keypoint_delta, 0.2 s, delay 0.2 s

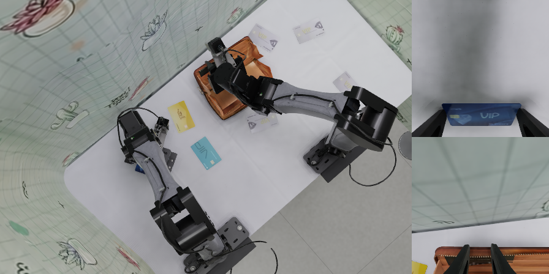R 13 1178 316, -49 62 61, 82 9 56, 27. L -161 1266 41, -4 99 -16, 95 -1 -31, 85. Camera 1280, 0 100 9, 100 0 0

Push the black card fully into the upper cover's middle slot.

R503515492508505501501504495 L500500500494500502506500498
